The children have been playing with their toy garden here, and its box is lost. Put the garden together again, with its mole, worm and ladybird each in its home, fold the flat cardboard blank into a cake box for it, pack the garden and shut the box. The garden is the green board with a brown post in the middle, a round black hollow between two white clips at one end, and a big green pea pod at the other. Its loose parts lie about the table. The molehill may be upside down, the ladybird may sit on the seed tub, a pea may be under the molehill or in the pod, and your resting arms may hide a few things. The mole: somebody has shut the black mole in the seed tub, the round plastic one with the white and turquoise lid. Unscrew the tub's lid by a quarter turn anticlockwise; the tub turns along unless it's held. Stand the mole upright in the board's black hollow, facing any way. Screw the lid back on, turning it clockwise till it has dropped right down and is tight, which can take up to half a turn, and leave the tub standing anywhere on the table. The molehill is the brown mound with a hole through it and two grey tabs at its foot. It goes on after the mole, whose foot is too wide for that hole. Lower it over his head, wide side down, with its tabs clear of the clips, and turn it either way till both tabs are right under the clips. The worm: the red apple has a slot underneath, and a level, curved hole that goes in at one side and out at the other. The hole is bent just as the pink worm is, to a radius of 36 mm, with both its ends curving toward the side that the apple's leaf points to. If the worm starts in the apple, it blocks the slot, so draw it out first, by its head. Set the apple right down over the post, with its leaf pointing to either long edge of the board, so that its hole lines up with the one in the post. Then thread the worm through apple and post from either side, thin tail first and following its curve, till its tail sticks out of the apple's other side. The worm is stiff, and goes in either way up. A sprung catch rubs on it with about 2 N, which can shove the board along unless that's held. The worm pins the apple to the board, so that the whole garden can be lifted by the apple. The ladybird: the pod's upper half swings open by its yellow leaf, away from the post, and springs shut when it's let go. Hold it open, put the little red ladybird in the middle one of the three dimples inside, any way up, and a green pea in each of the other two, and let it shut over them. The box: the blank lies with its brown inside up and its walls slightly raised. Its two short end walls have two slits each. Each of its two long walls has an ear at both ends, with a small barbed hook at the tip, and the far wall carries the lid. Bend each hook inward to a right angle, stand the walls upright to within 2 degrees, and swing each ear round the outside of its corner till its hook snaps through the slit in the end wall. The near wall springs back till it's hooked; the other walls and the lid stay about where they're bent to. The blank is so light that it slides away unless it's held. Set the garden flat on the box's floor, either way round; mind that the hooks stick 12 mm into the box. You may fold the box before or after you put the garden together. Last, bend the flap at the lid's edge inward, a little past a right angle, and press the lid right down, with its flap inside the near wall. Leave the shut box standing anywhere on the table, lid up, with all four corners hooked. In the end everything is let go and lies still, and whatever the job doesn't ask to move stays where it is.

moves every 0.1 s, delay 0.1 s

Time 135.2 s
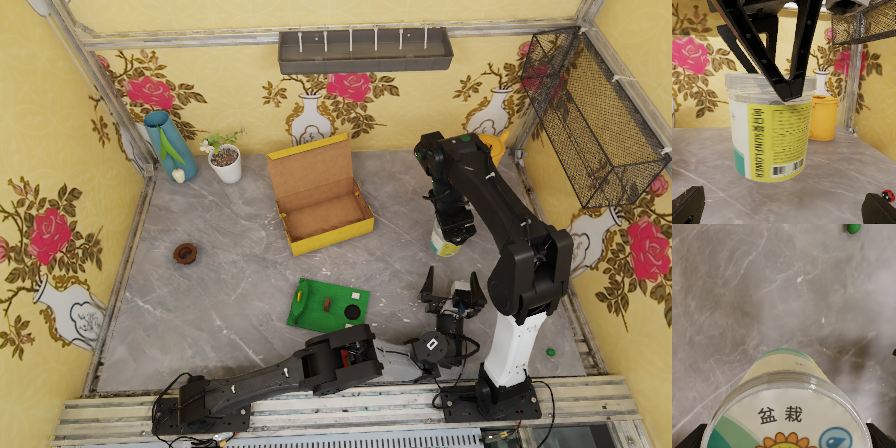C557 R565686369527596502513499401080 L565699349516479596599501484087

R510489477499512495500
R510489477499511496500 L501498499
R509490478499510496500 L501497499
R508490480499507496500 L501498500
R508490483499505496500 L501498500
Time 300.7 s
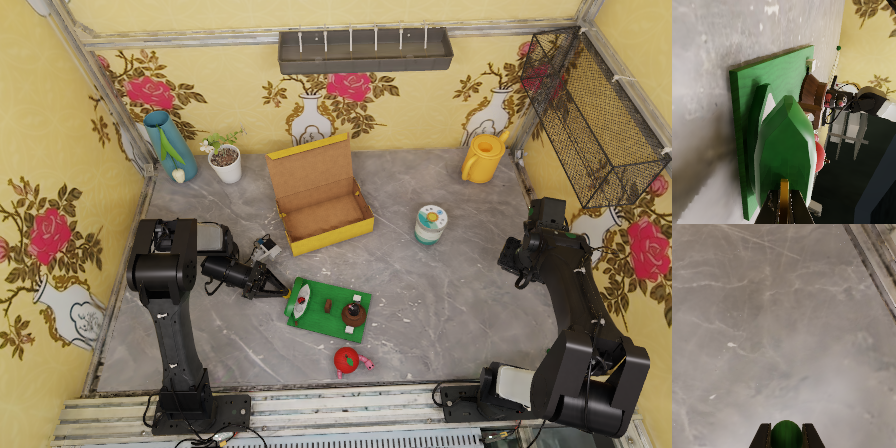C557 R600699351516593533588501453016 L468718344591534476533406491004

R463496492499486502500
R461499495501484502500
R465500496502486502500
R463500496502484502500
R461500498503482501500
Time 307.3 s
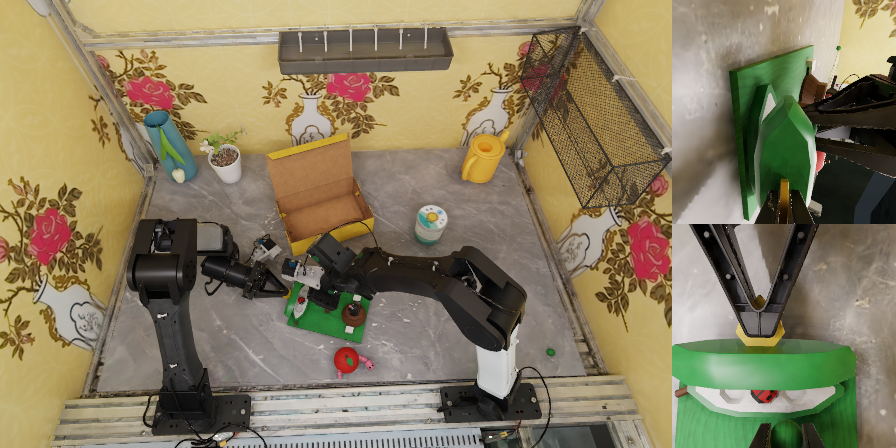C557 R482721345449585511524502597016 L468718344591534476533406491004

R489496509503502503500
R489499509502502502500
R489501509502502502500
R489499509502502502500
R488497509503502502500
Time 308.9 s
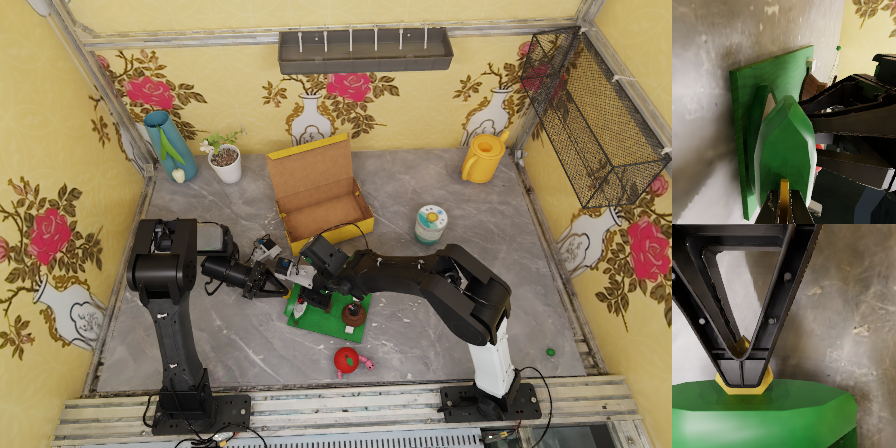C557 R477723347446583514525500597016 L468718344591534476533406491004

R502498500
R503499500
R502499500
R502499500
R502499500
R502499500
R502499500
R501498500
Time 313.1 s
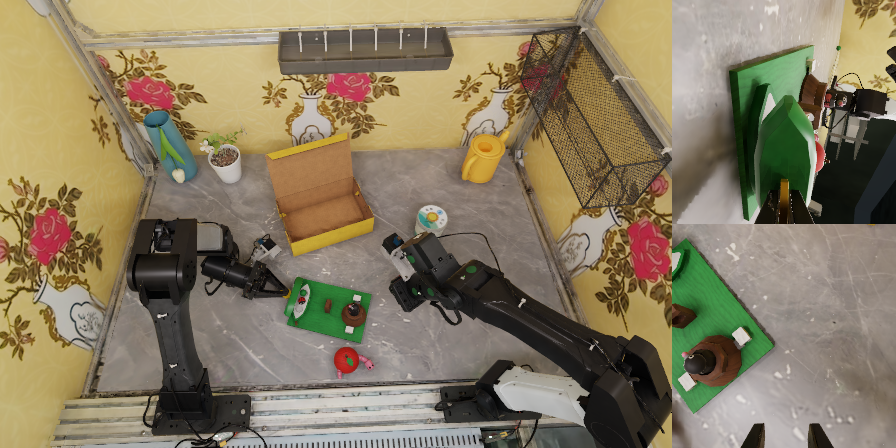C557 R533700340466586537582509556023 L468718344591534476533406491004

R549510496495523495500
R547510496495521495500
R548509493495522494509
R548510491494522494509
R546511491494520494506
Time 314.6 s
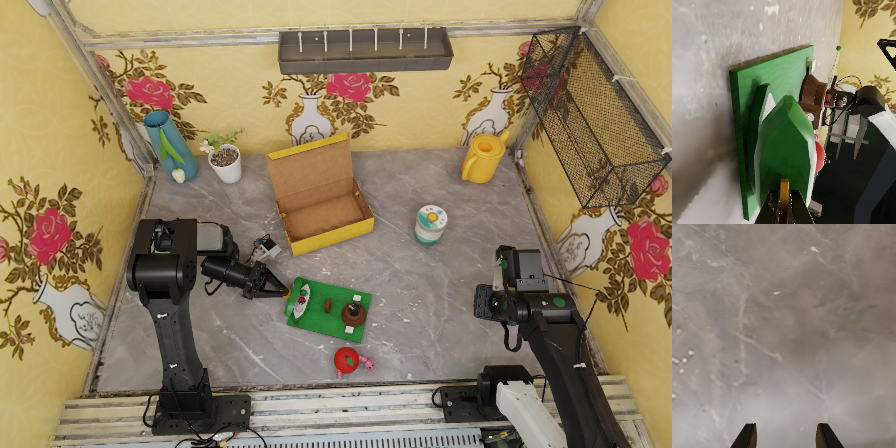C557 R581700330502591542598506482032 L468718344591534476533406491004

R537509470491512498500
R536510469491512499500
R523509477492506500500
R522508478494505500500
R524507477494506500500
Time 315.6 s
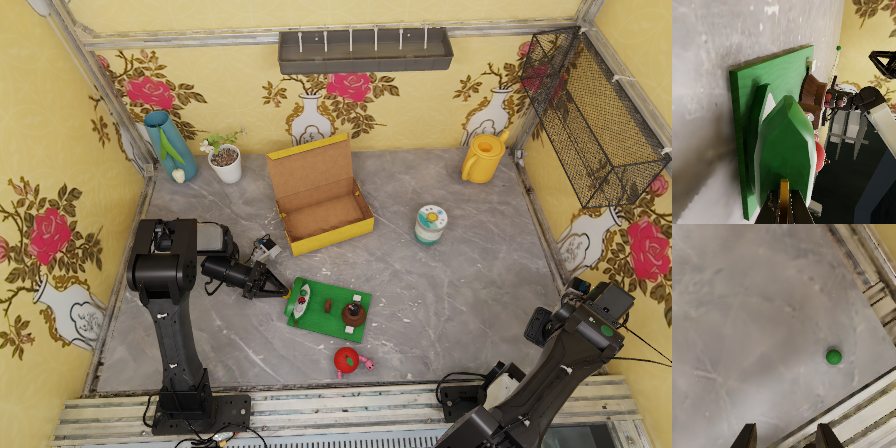C557 R607701312519593531584500446032 L468718344591534476533406491004

R521519488497503501500
R516518494
R512517497
R510518498
R509516497
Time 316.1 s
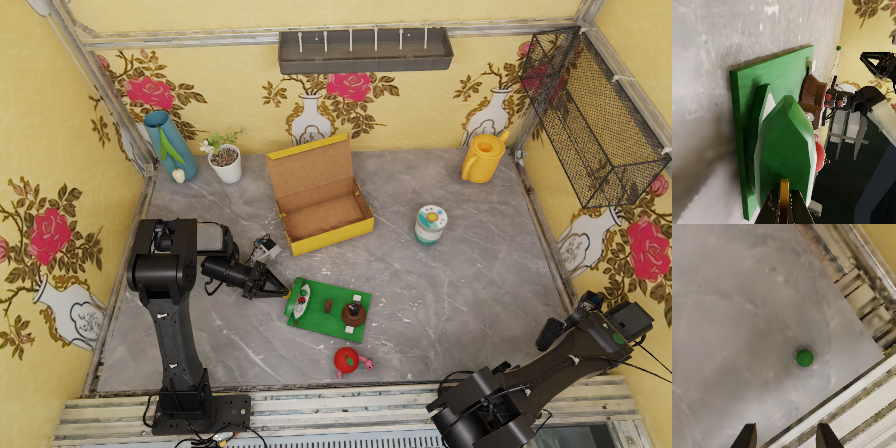C557 R614708308520594527581500442032 L468718344591534476533406491004

R508514498499500500500
R507513498
R505513498
R505514497
R504514496
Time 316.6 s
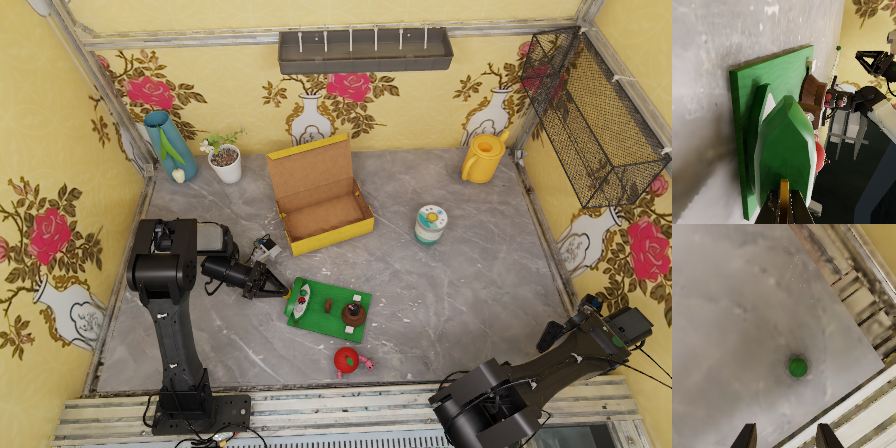C557 R616711308521594528582499442032 L468718344591534476533406491004

R503511496
R502508497
R502506498
R501506498
R500507497
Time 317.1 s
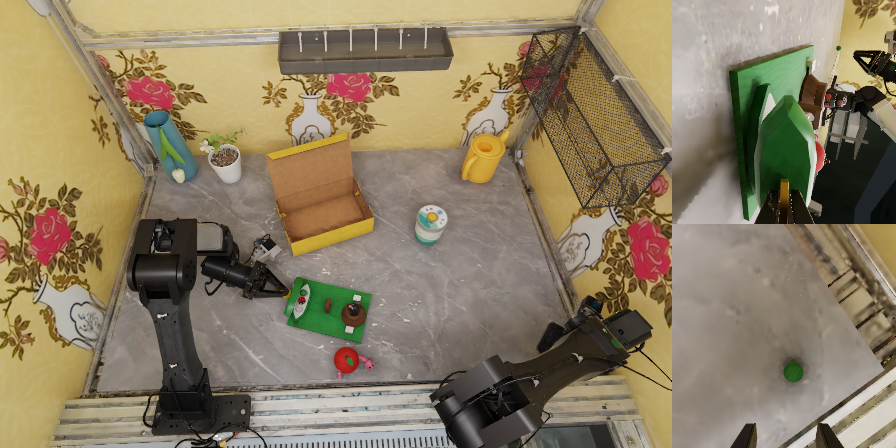C557 R617713308522594528582498442032 L468718344591534476533406491004

R499506497
R499503498
hold
hold
hold
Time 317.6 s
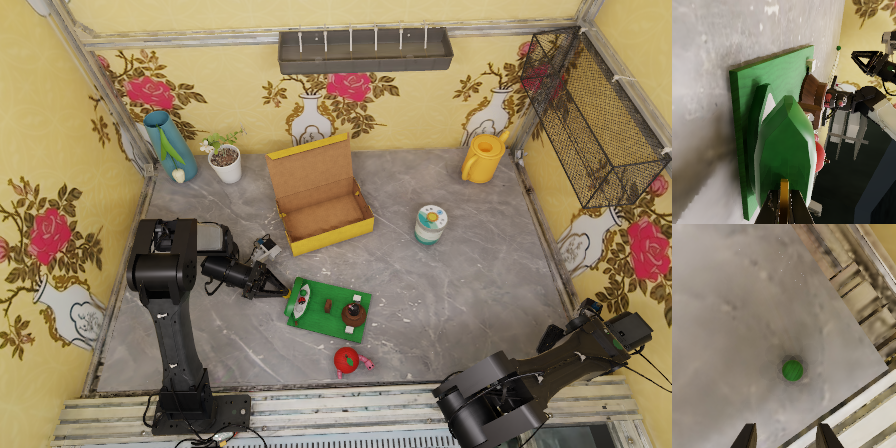C557 R616714307520594527581499442032 L468718344591534476533406491004

R504510503504501498500
R506518505506501496500
R507521506507501495500
R510516508507500493500
R513510509507500492500
R513507509507500493500
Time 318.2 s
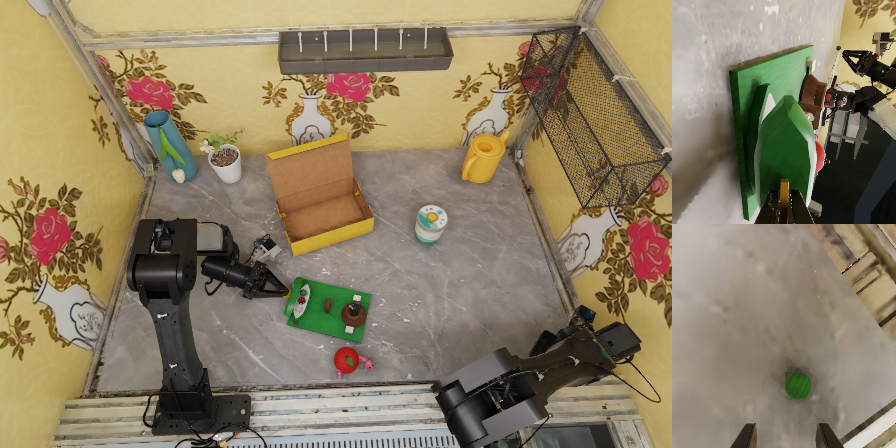C557 R617722308522593531581501441032 L468718344591534476533406491004

R512505508506500494500
R510505507505500494500
R508505506505500495500
R507505505504500495500
R508505505504500496500
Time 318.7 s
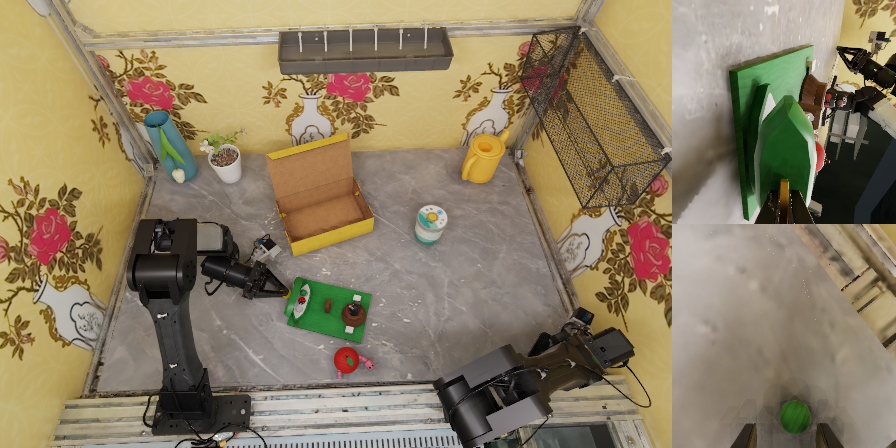C557 R619726310526589536580500441032 L468718344591534476533406491004

R507502505503500496500
R505500503502500497500
R504498503502500497500
R502499502
hold
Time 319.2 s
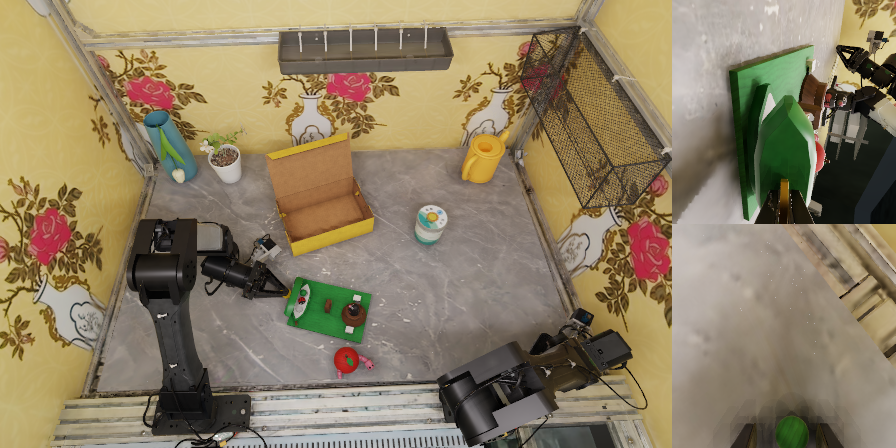C557 R620728311528588538581500441032 L468718344591534476533406491004

hold
hold
hold
R500500500500500500495
R500500500500500500495
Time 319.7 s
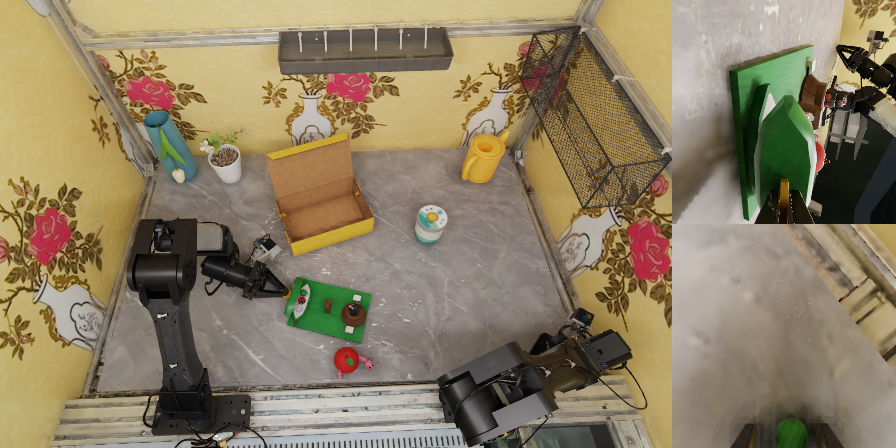C557 R620728311529588539581500441031 L468718344591534476533406491004

R500500500500500500492
R500500500500500500492
R500500500500500500492
R500500500500500500492
R500500500500500500492
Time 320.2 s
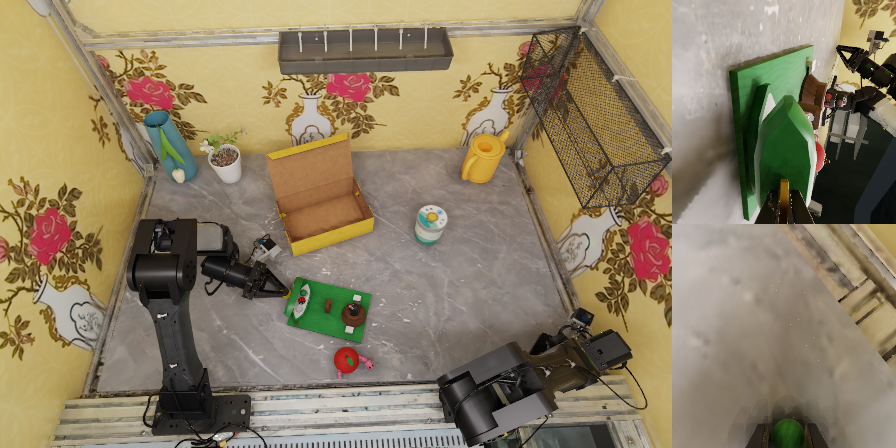C557 R620728311529588539581500441018 L468718344591534476533406491004

R500500500500500500493
R500500500500500500493
R500500500500500500495
R500500500500500500506
R495487494
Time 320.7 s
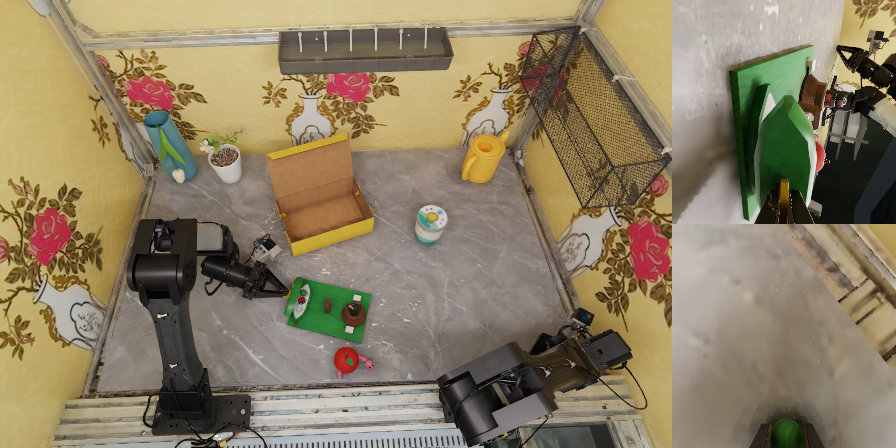C557 R620728311529588539581500441016 L468718344591534476533406491004

R491474488
R485454484
R480441484
R469438493499495505500
R459441502498493508500
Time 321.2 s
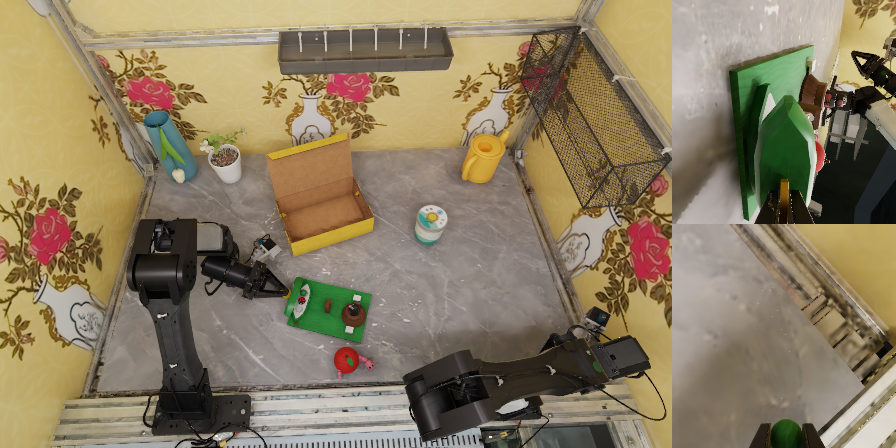C557 R620711306537584540578495438016 L468718344591534476533406491004

R450463512498489510500
R447480516498488510500
R448493514497490509500
R466496505496497507500
R474494505497499503500
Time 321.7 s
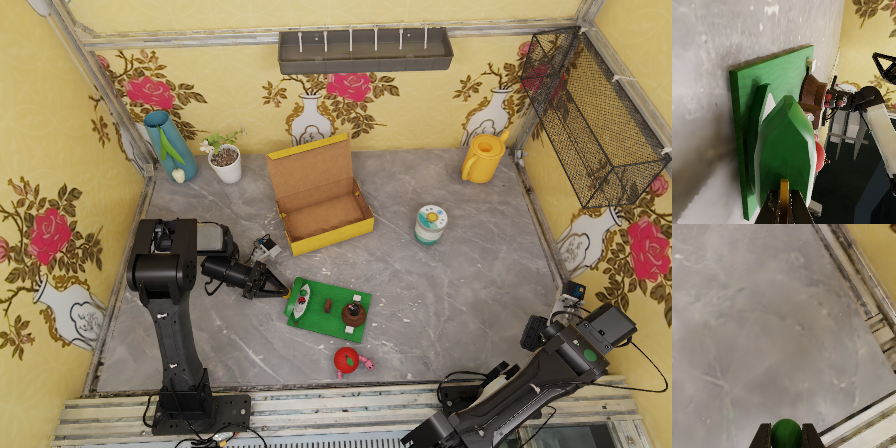C557 R602698314522585547591500459016 L468718344591534476533406491004

R477495507498500501500
R469494515499495499500
R482494509
R487494510500505498500
R489493514502506498500
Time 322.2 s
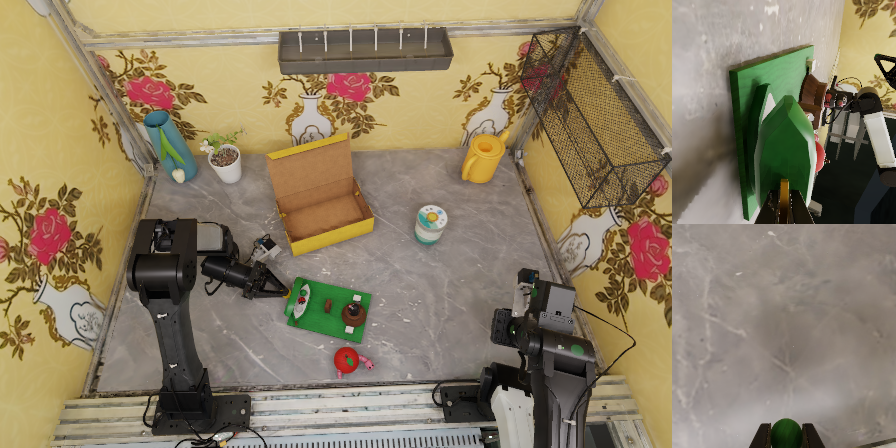C557 R587699319509587548597503478016 L468718344591534476533406491004

R478493522502498497500
R488492519504502497500
R487490521505502497500
R483488523507499498500
R474489525506493498500
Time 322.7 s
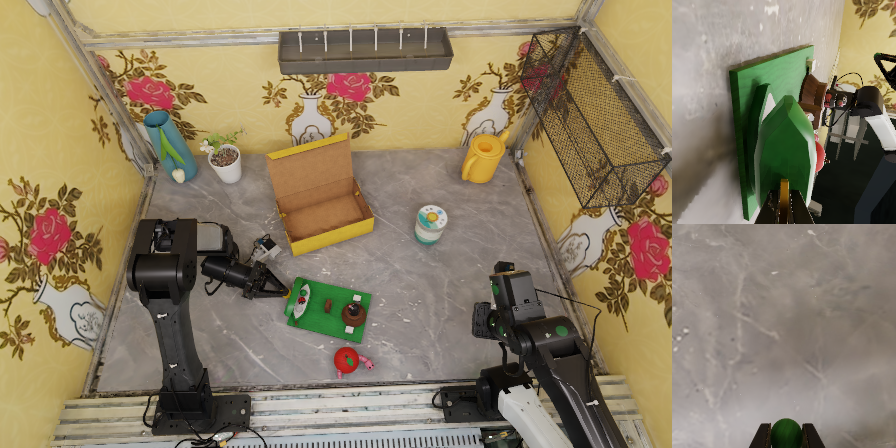C557 R577700323504589546599502488016 L468718344591534476533406491004

R469488527507491498500
R467485528508491499500
R469484527508491500500
R467484526509490500500
R464485525509488500500
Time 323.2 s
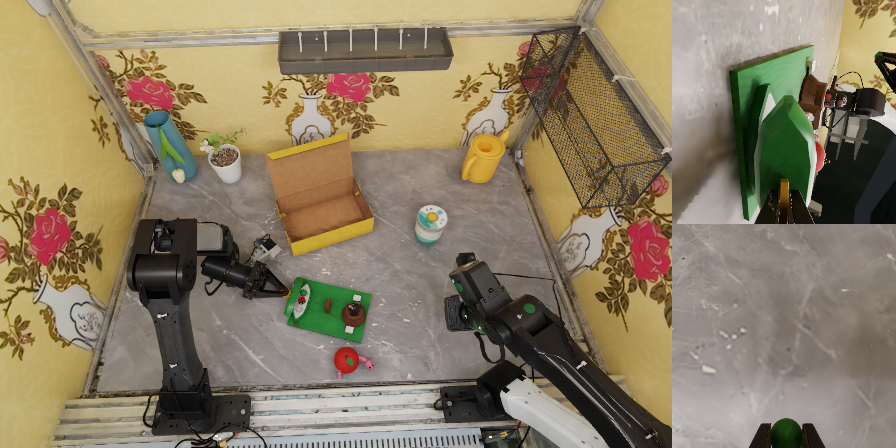C557 R563701329495589546600502508016 L468718344591534476533406491004

R466485522508488500500
R464485521508487501500
R461484520508485501500
R464486517508485501500
R460485516507484502500
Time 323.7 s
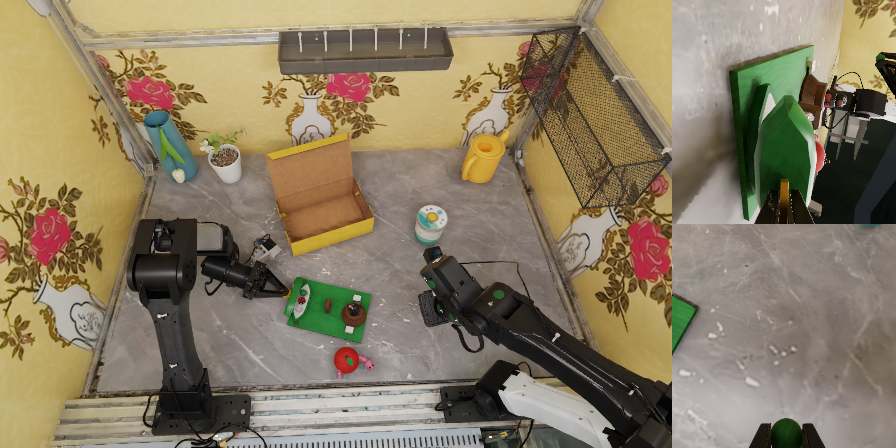C557 R549701333486588545596501527016 L468718344591534476533406491004

R457486514507482502500
R461486512506484502500
R459486511507482502500
R456486510507480502500
R461487509506483502500
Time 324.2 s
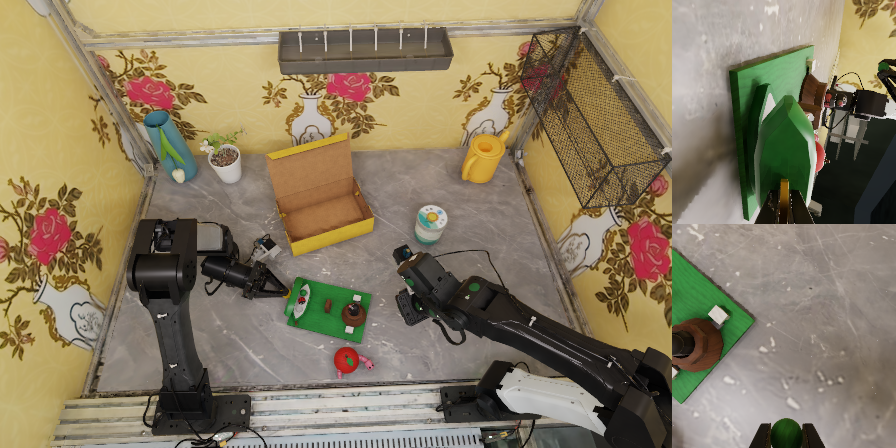C557 R535701334476587542588502547016 L468718344591534476533406491004

R458487509506482503500
R455486508506480503500
R460487507506482503500
R457487507506481503500
R454488506506479503500
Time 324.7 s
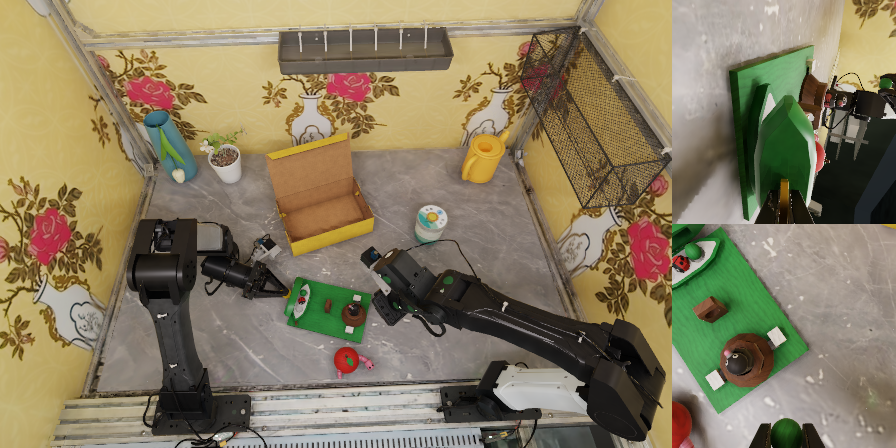C557 R522701334466587536575502566016 L468718344591534476533406491004

R459488506505482502500
R456488505505481503500
R454488505505479503500
R459489505505482503500
R456490504505480503500
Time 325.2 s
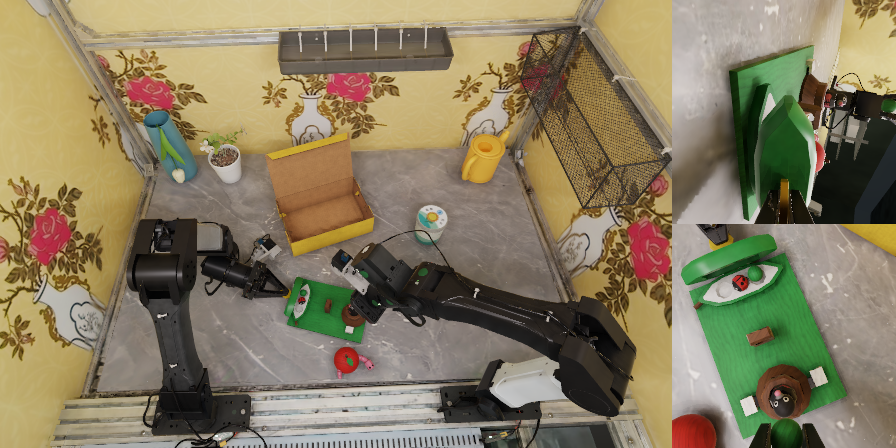C557 R507701335457586528558503581016 L468718344591534476533406491004

R454491502505479502500
R458491503505482502500
R459499503504482503500
R464504503504484502500
R464507503504485502500
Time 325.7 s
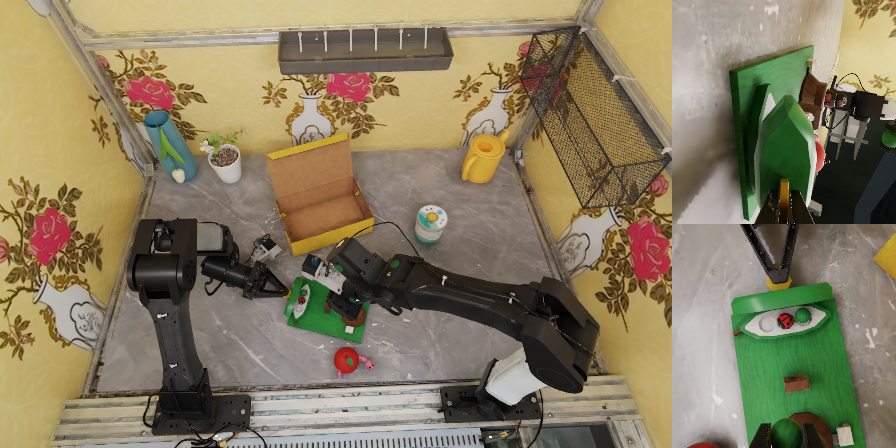C557 R494702335451585519539502592016 L468718344591534476533406491004

R469503502504488502500
R475503503504491503500
R479502504504494504500
R482505505503496503500
R484506504503497502500
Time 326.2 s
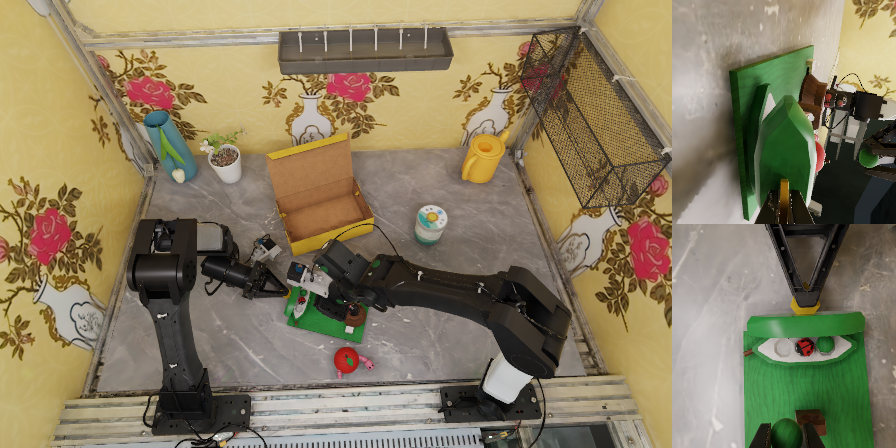C557 R487706335449585514529502596016 L468718344591534476533406491004

R486506503503497502500
R487505502502497501500
R489506502502498501500
R490508502
R490507502
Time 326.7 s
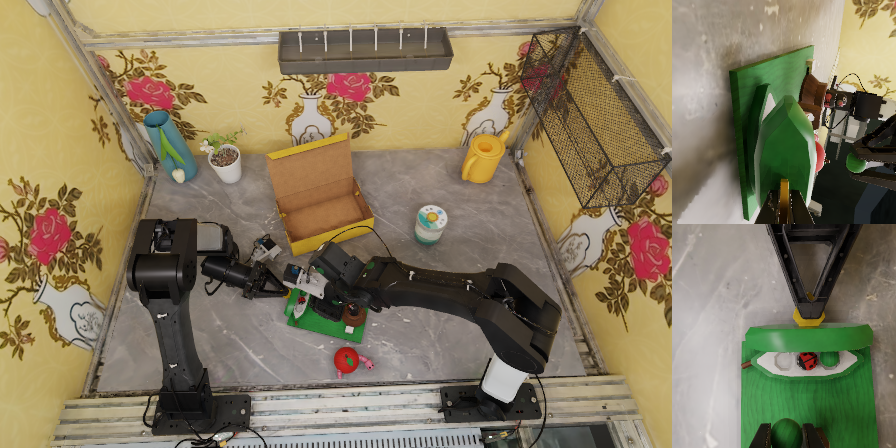C557 R484709335447584514527501596016 L468718344591534476533406491004

R492506501
R493504501
R495503500
R495504500
R496504500
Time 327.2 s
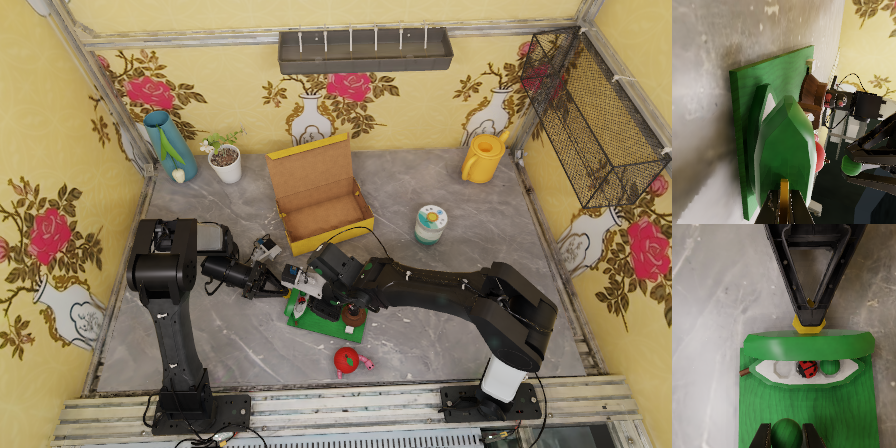C557 R483710336447583514527501596016 L468718344591534476533406491004

R496504499
R497503500
R498501501
R498499502
R499498502
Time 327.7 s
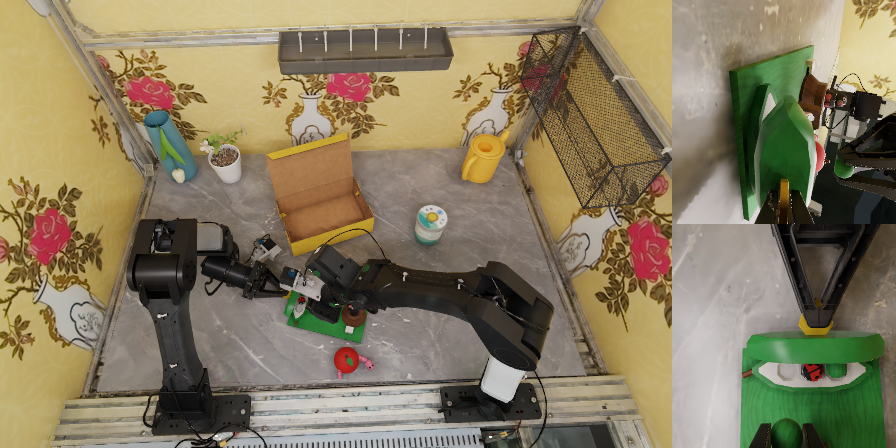C557 R482711335447584513526501597016 L468718344591534476533406491004

R499498502
R499498502
R499498502
R499498502
R499498502
R499498501
R499498501
hold
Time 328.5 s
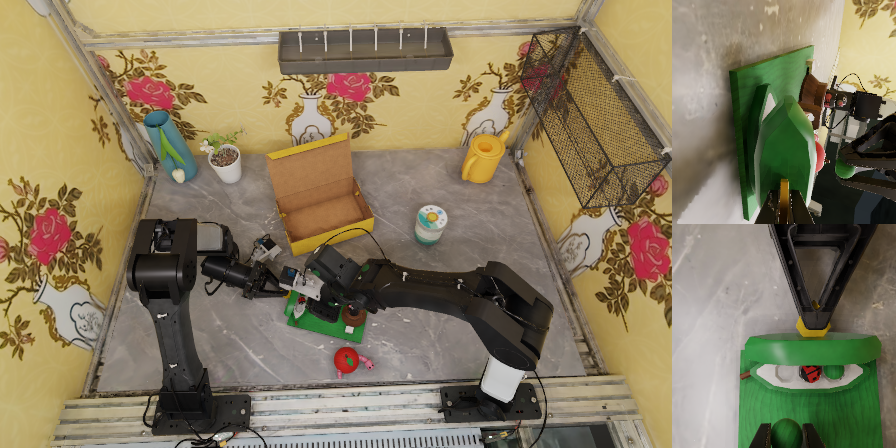C557 R482711336447584514526500597016 L468718344591534476533406491004

hold
hold
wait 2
R496508501
R491515502
R487519504
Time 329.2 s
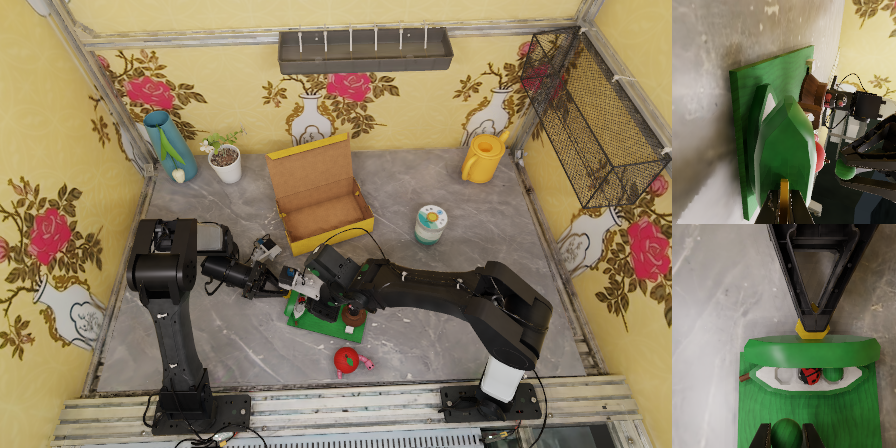C557 R481712336447584514526500597016 L468718344591534476533406491004

R487518504
R488512505
R491504505
R491503504
R492503504
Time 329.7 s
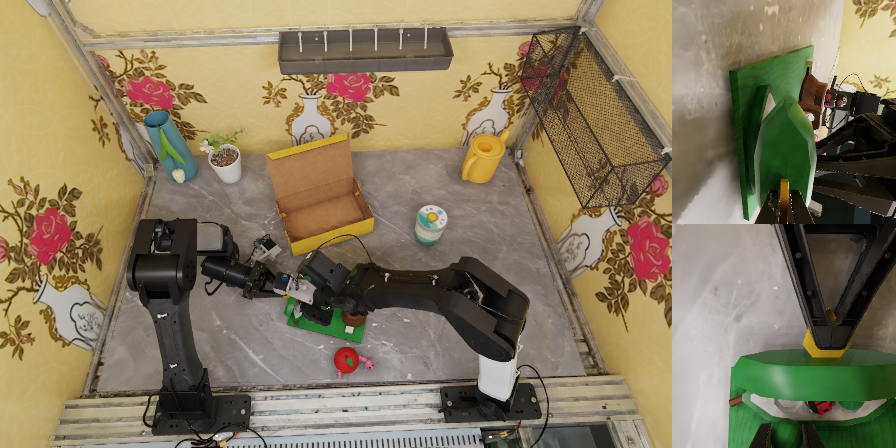C557 R478719336448584513525500597016 L468718344591534476533406491004

R492505503
R494507502
R494507502
R493507503
R495504502
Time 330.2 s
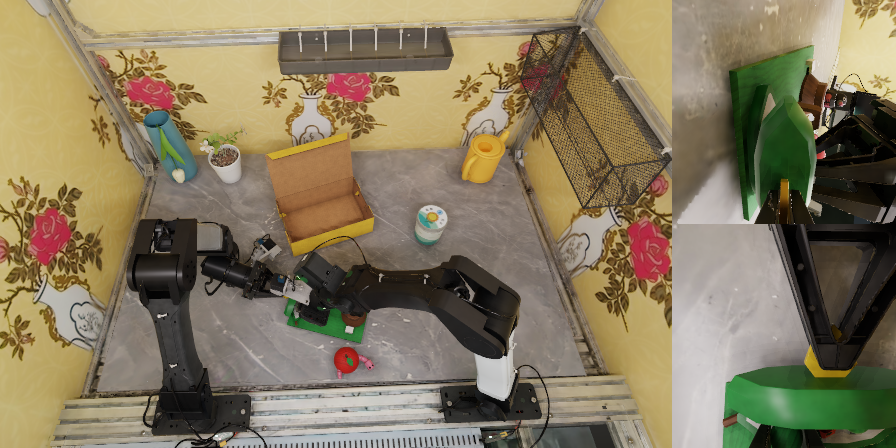C557 R476721337448584514525499597016 L468718344591534476533406491004

R497501502
R498499501
hold
hold
hold
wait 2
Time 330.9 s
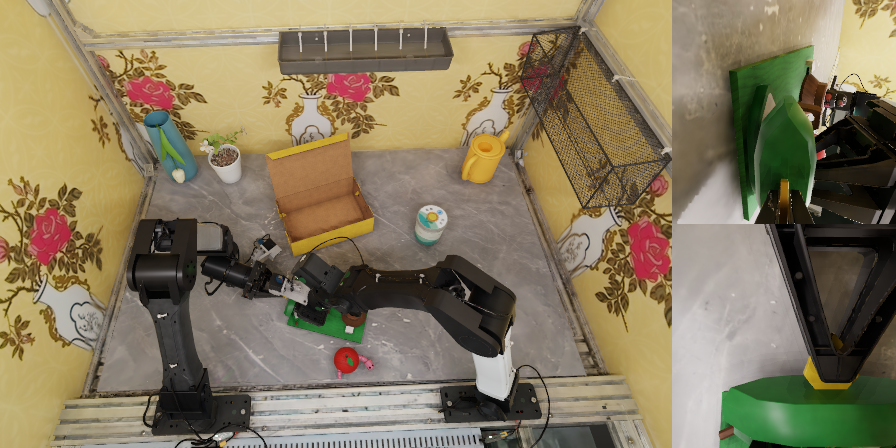C557 R475722338447584514525499597016 L468718344591534476533406491004

hold
R500500500500500500514
R500501500500499500507
hold
R501501502
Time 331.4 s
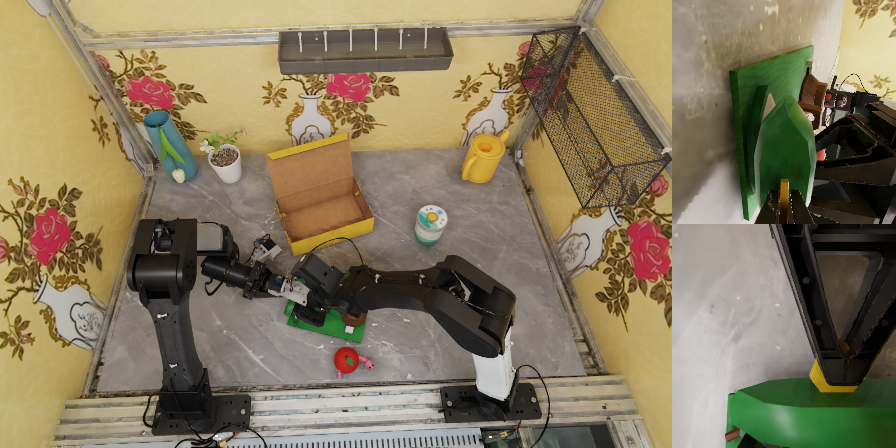C557 R474722337447583514525500597025 L468718344591534476533406491004

R502501502
R502500502
R501500501
R509488498
R516477496
R528461493500500501500
R538447492500499504500
R543451496497498510500
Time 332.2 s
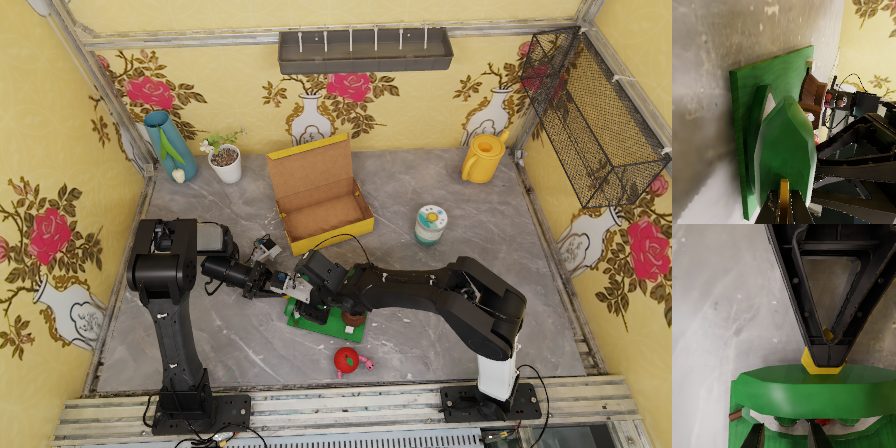C557 R477715337446583515526499597023 L468718344591534476533406491004

R542463499495497515500
R539477500492495518500
R532480500492493522500
R525474500493491526504
R521467500495491529500
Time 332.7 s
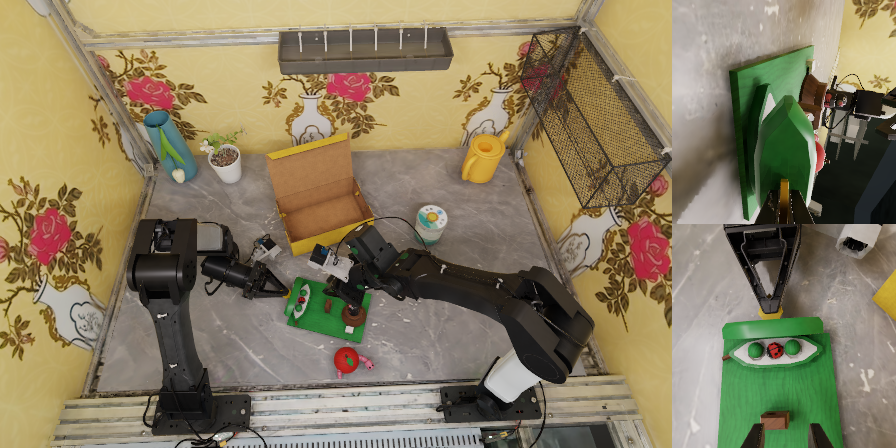C557 R494703343432572513529510595024 L468718344591534476533406491004

R520463500496490531500
R520462499496490531500
R521462499497489532500
R522462497497489531500
R523462496497489532500
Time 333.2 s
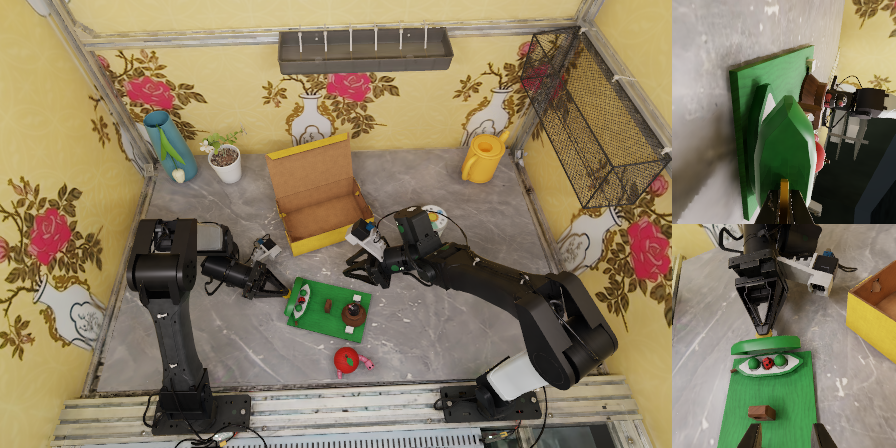C557 R506693351410543508521526594027 L468718344591534476533406491004

R523461496496490531500
R523464496496490530500
R522467496495489528500
R517474494496490522500
R512477491498491517500
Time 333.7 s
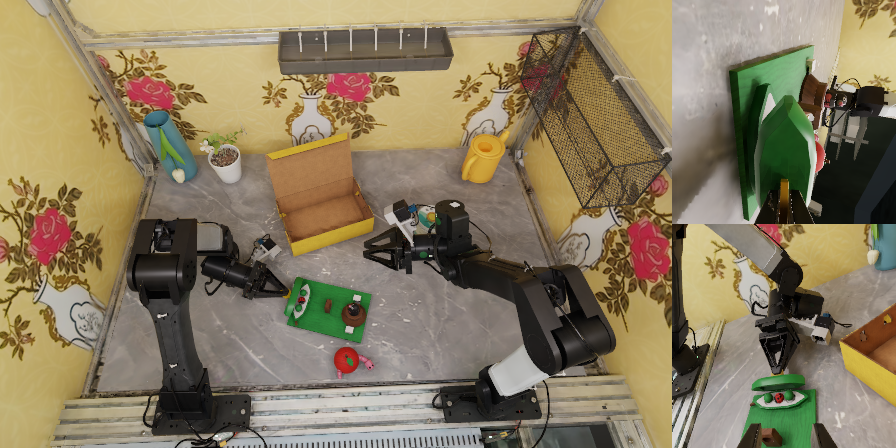C557 R515684356401513505509536593027 L468718344591534476533406491004

R506480488500492511500
R503486487501493506500
R502491488500495503500
R502497490499497501500
R502500492498498500500
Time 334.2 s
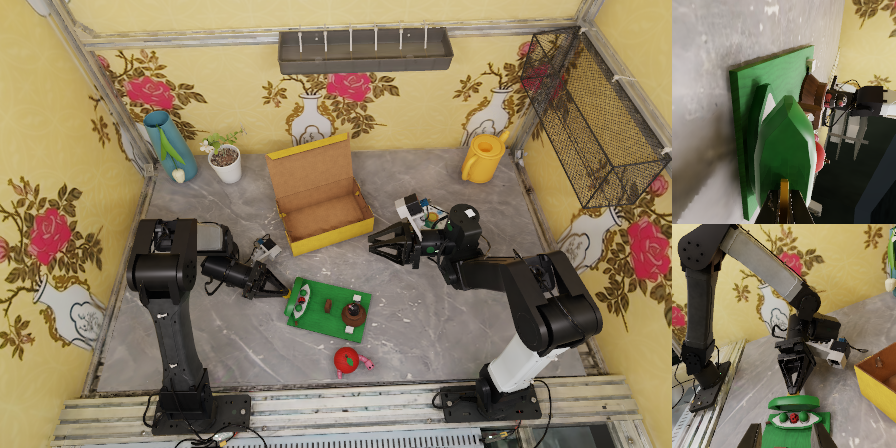C557 R516678356400501499499536593027 L468718344591534476533406491004

R503502493497498500500
R502502494
R502501495
R501500497
hold
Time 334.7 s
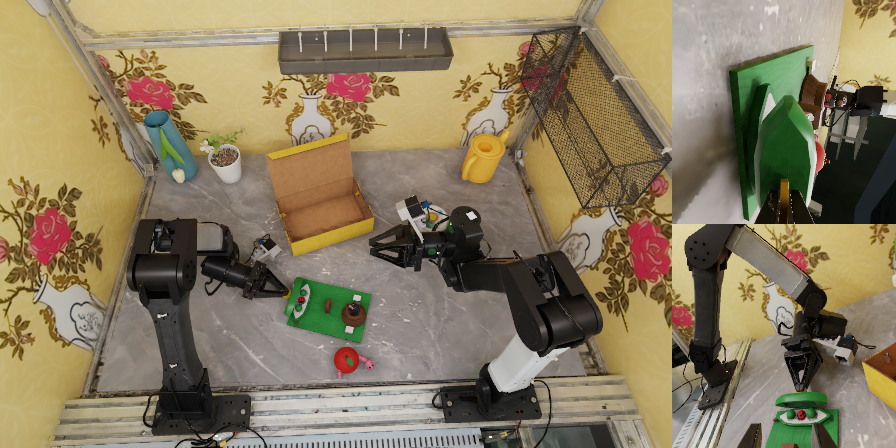C557 R517679354400501497497539592027 L468718344591534476533406491004

R500498500
R500498500
R500498500
hold
hold
hold
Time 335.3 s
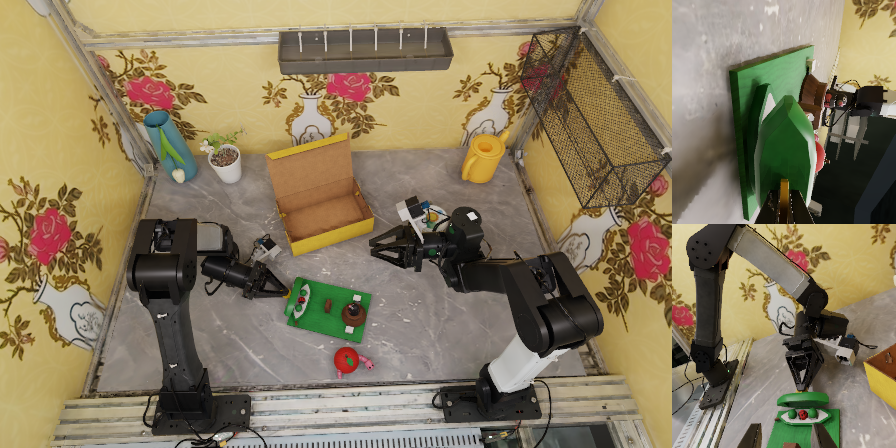C557 R517679354400501496497538592027 L468718344591534476533406491004

hold
L501498500502500507514
L501496499504500515508
L503495499507500521506
L507490501509500523500
L509490502509499524500
L509493502508498524500
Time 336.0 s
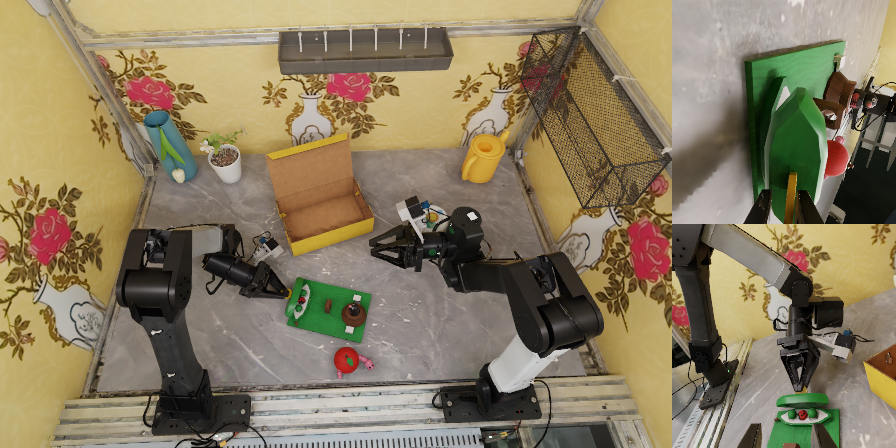C557 R517679353400501496497538592027 L468718343580555477553417485012

L508495502507497524500
L507496502507497524500
L507496502508497524500
L506496502508497525500
L506495502509497525500
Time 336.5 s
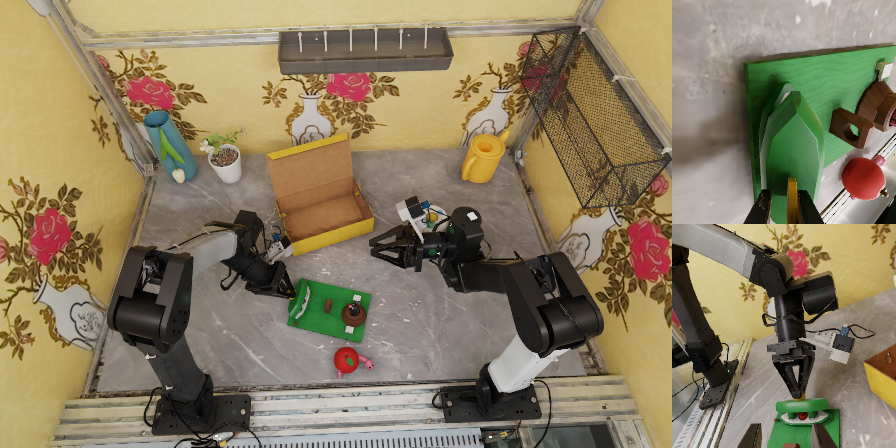C557 R517679353400501496497538592027 L472718342555582482579443479012

L505494504510497525500
L505493505511497525511
L505492505511497525511
L505491504510497525506
L504489503509497524500
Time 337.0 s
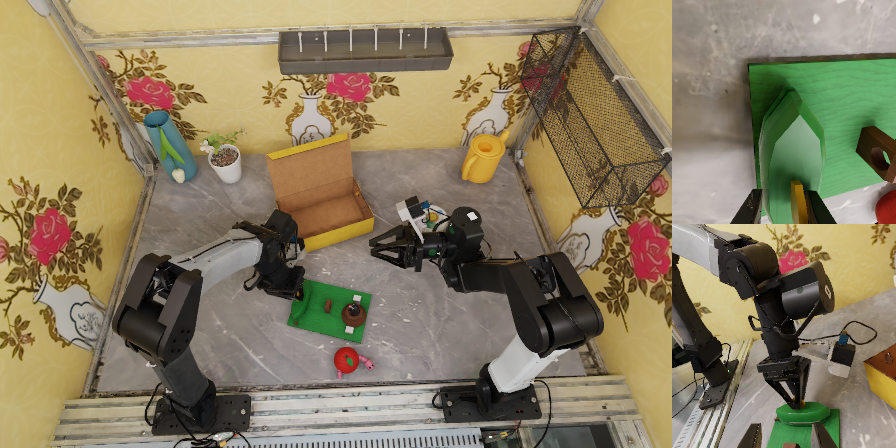C557 R517679353400501496497538592027 L474719342527596490592472474022

L502473502507497521500
L500459500505497519500
L501450493503499514500
L502449486501502510500
L505467472498510507500
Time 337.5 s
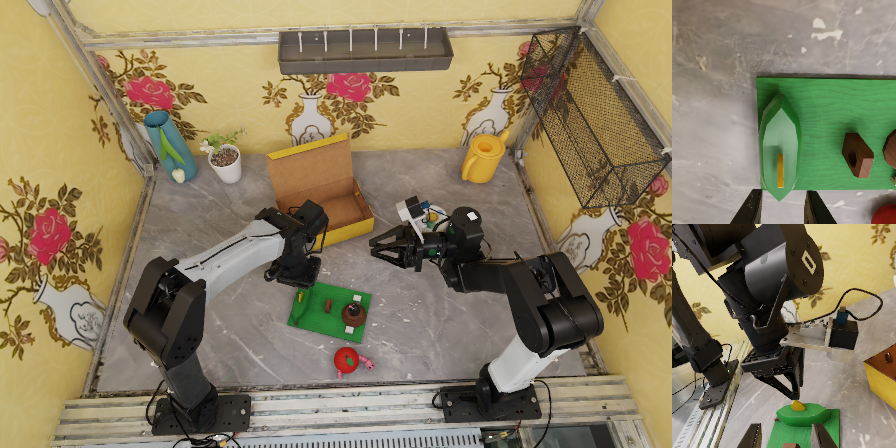C557 R517679353400501496497538592027 L478707345504600502596496473022

L509479465497517505500
L513487462498523502540
L517487464499527500540
L517488466500528498535
L517490466499529498516
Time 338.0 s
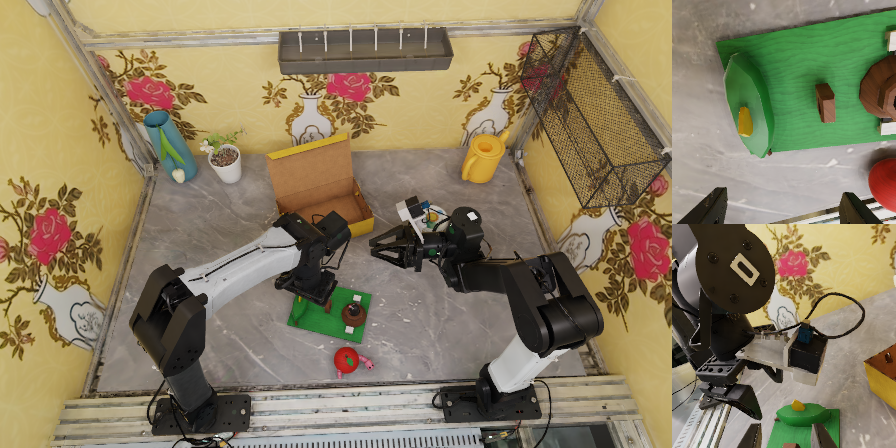C557 R517679353400501496497538592027 L484703335497600500588502453065

L516491466499529498508
L517491466499529498500
L517491466499529498500
L517491466499529498500
L517490466499530498500
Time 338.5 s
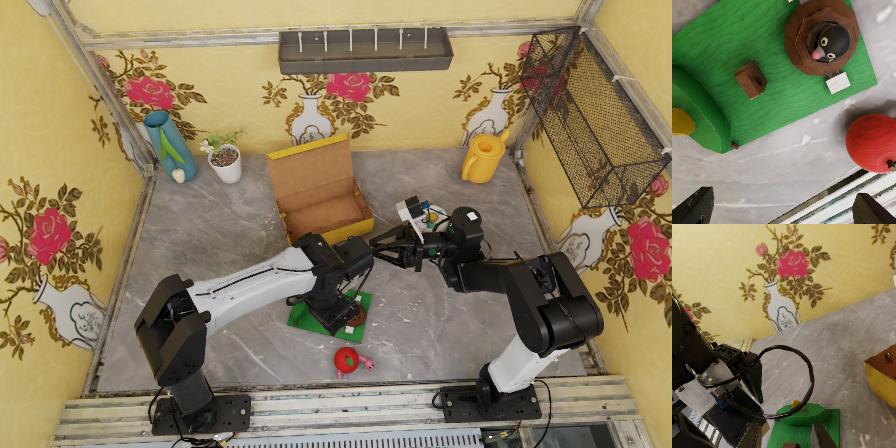C557 R517679353400501496497538592027 L492703322497600501565503424077

L517491466499530498500
L518494467498529498500
L517496470498526498500
L515497476498521498500
L513502482498516497500
